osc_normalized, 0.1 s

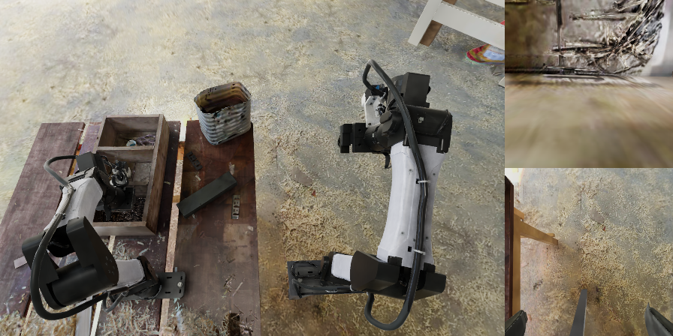R 279 -308 301, 48 0 -88, -2 -100 -1, 92. L 235 346 47, 18 -1 -98, -1 -100 1, 14. Camera -90 -29 866, 47 -2 -88, -4 -100 0

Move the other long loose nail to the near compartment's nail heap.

[0.000, 0.000, 0.000, 0.000, 0.000, 0.000, -1.00, 0.000, 0.000, 0.000, 0.000, 0.000, 0.000, 0.70]
